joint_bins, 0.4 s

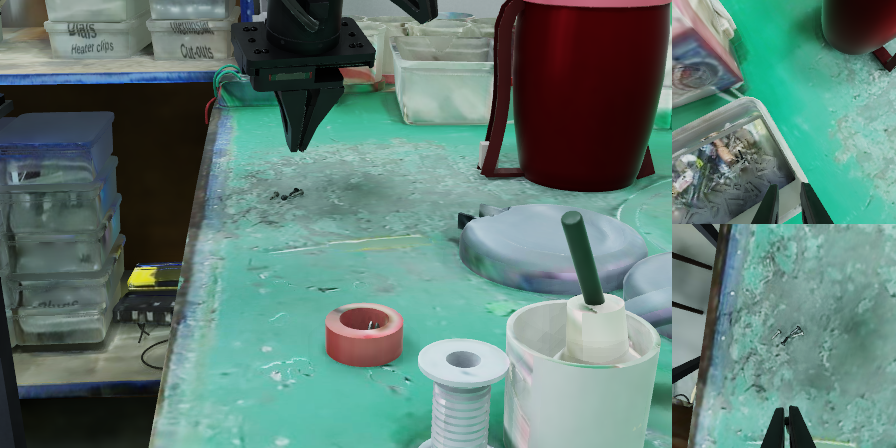R joints 31 146 140 -79 -17 -75, 413 -4 72, -8 30 -95, 96 27 0, 5. L joints 5 132 125 -55 18 34, 561 307 136, 46 -26 -85, -55 -84 -4, 17. Camera 420 -713 256, 3 94 -35, 100 -4 -1

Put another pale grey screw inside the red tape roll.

114 108 92 144 129 135 7 114 111 97 138 130 140 49
